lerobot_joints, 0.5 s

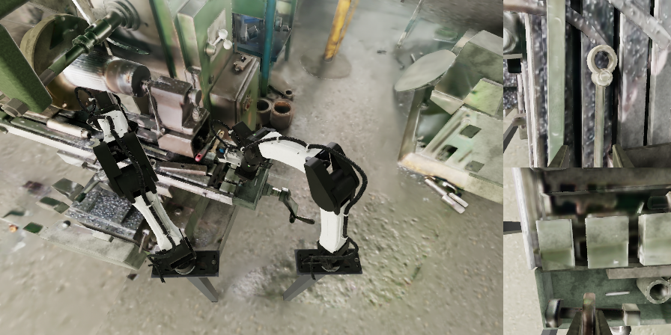R joints 41 109 79 -48 -6 -26, 291 44 65, 9 22 -97, 92 -39 0, 10. L joints 29 117 94 -42 -1 -43, 427 472 99, 37 22 -90, 90 -33 29, 34. Camera -194 47 901, 53 -3 -85, -2 -100 3
{"right_j1.pos": 40.6, "right_j2.pos": 108.6, "right_j3.pos": 79.3, "right_j4.pos": -48.2, "right_j5.pos": -6.1, "right_j6.pos": -25.7, "right_grip.pos": 11, "left_j1.pos": 29.4, "left_j2.pos": 116.6, "left_j3.pos": 94.2, "left_j4.pos": -42.4, "left_j5.pos": -0.8, "left_j6.pos": -43.2, "left_grip.pos": 36}

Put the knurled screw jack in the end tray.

{"right_j1.pos": 39.2, "right_j2.pos": 105.8, "right_j3.pos": 64.5, "right_j4.pos": -34.5, "right_j5.pos": -8.8, "right_j6.pos": -29.6, "right_grip.pos": 0, "left_j1.pos": 29.4, "left_j2.pos": 116.6, "left_j3.pos": 94.2, "left_j4.pos": -42.4, "left_j5.pos": -0.8, "left_j6.pos": -43.2, "left_grip.pos": 37}
